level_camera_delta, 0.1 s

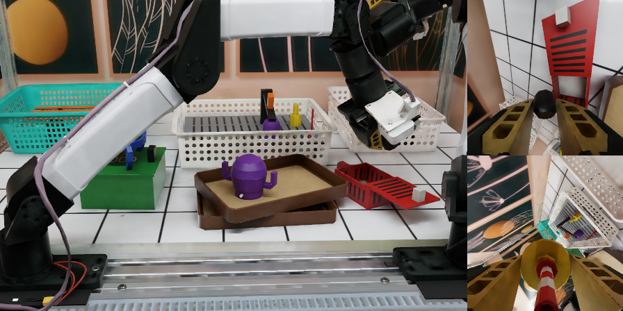R 297 127 1065, -79 46 40, 16 79 -59, 61. L 265 287 802, 44 88 16, -86 47 -22, 27. Camera 403, 0 37 93, 100 0 0

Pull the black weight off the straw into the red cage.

R500502501499500500488 L499525498499502505486
